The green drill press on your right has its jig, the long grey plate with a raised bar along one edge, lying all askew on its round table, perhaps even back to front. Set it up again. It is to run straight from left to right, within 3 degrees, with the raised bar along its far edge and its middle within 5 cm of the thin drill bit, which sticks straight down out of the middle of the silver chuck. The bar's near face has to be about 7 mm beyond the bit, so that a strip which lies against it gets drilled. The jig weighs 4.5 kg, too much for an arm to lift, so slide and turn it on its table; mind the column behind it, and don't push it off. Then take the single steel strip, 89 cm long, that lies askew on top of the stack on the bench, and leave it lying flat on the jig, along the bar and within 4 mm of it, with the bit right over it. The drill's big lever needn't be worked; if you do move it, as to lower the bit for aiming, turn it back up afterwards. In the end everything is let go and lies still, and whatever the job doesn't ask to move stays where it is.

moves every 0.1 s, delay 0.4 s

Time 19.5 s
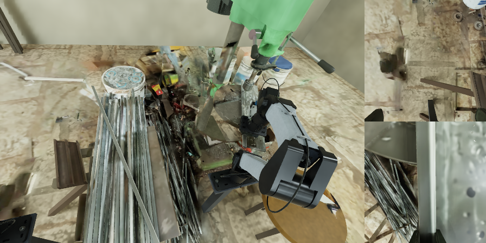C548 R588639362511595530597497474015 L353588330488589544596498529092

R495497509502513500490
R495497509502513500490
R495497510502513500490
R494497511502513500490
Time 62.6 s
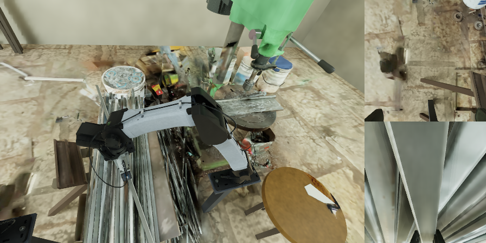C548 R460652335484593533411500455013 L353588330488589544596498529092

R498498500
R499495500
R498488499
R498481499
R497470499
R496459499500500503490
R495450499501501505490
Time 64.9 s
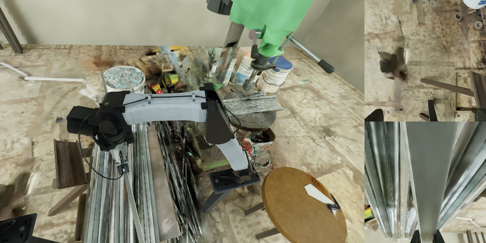C548 R461634334485593533409500459013 L353588330488589544596498529092

R501503500
R501503500
R501503500
R501503500
R501503500
R505502499500505499490
R509501498500510499490
R515498497500518499490
R516496496501524501490
R513492494501527504490
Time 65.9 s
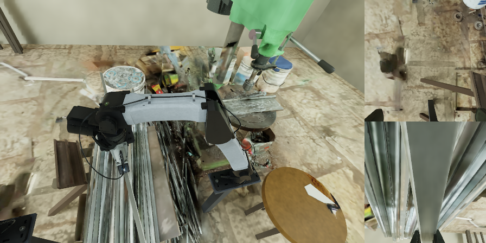C548 R462634334486593533409500458013 L353588330488589544596498529092

R509490492502529506490
R511491492502529507490
R511493491502529507490
R515495492501529506490
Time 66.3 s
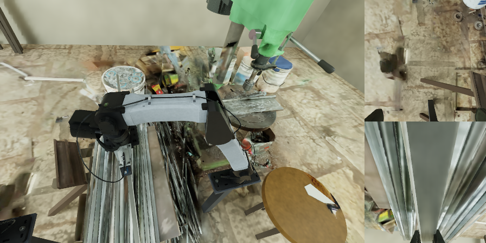C548 R469634333497594534403506475013 L353588330488589544596498529092

R518494492501529506490
R519494492501529507490
R524494491501529506490
R530496490500530505490
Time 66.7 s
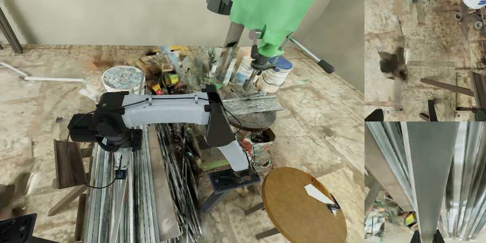C548 R474631330504593536400504501013 L353588330488589544596498529092

R533499488499531504490
R539501488498531503490
R543501487498531503490
R546501489498530502490
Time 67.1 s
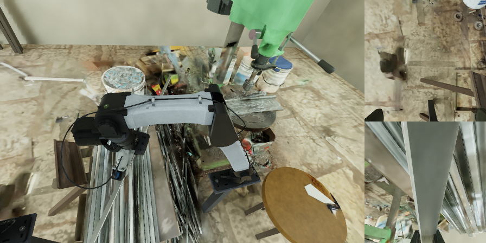C548 R481629329510593536404499527013 L353588330488589544596498529092

R547501490499528501490
R535502491499521500490
R535503495499519500490
R539503497498518499490
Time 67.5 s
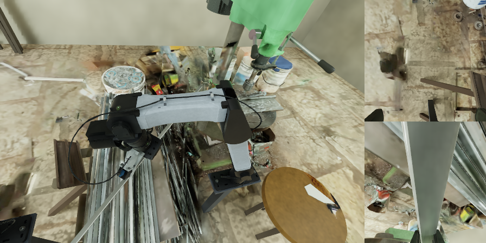C548 R493629327517593532415497553013 L353588330488589544596498529092

R533503498498515499490
R532502503498513500490
R536504510499513498490
R530504511499511498490
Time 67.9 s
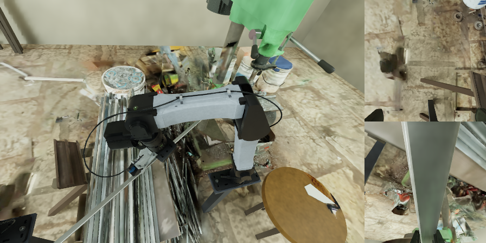C548 R506628326523593529426497567013 L353588330488589544596498529092

R526504517499510499490
R527505523499509498490
R530505528498509498490
R529504532498508498490
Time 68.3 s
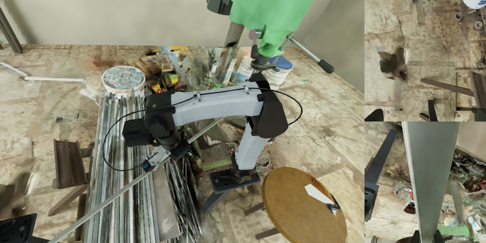C548 R514628328525593527432497573013 L353588330488589544596498529092

R527504534499506498490
R527504537499506497490
R521505528499503497490
R521505529499504497490
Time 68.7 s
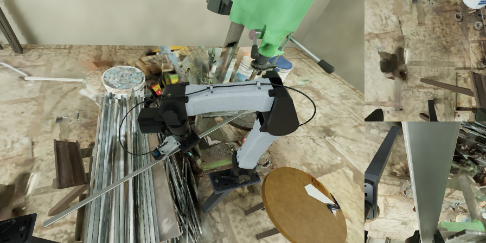C548 R524627337527593522442497581013 L353588330488589544596498529092

R522505531499505497490
R526504537499507497490
R521504527500504497490
R521505527499503497490
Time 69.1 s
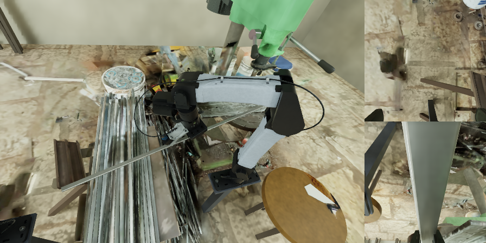C548 R530627347529594520448498586013 L353588330488589544596498529092

R522505529499503497490
R523505531499504497490
R524505532499503497490
R524505534498503497490
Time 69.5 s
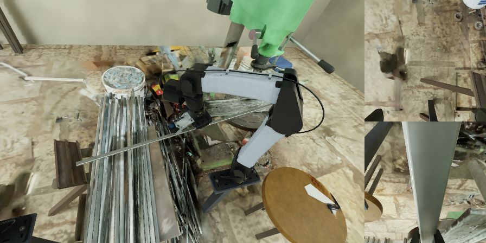C548 R536627358531593518456497590013 L353588330488589544596498529092

R519505529498502497490
R518505531498502497490
R516506536498502498490
R513505532
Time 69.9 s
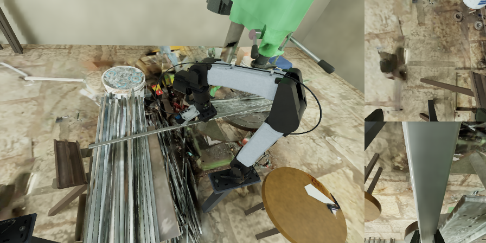C548 R544627369532593516463497593013 L353588330488589544596498529092

R515505533499502498490
R515506535498502498490
R512506531
R511507529
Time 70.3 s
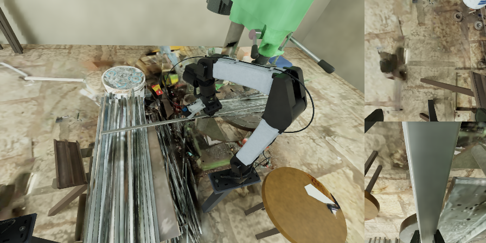C548 R550628378533593514468498595013 L353588330488589544596498529092

R509507527499500498490
R510507528499501499490
R509506522
R507506520499502499490
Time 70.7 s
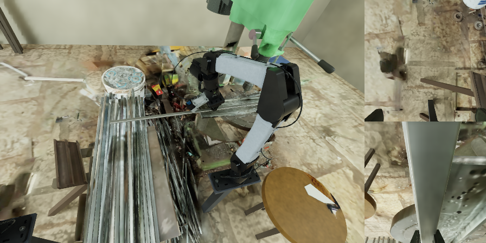C548 R554628386534593512470498595013 L353588330488589544596498529092

R505506519
R505507518499502499490
R505507516499503499490
R505507516499503499490
